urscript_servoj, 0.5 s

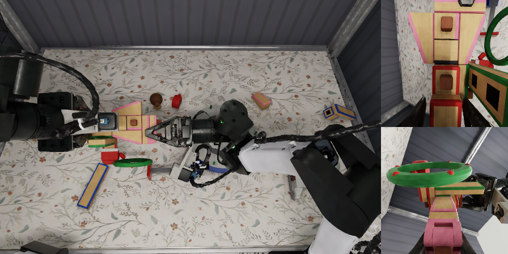R joints 38 110 50 69 -56 -111, 270 83 206, -8 99 8, -46 -11 88, 31. L joints -16 69 79 -69 7 75, 265 208 260, 47 -26 -85, -88 -1 -48, 47. Camera 3 4 709, 49 -2 -87, -1 -100 2
servoj([0.6652, 1.9280, 0.8745, 1.1966, -0.9822, -1.9348]) # right
rq_move(169) # right
servoj([-0.2738, 1.2037, 1.3759, -1.1963, 0.1200, 1.3164]) # left
rq_move(128) # left

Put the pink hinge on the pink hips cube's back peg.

servoj([0.6667, 1.9017, 0.8885, 1.2760, -0.9738, -1.9360]) # right
rq_move(255) # right
servoj([-0.2501, 1.2152, 1.4929, -1.3955, 0.1397, 1.3500]) # left
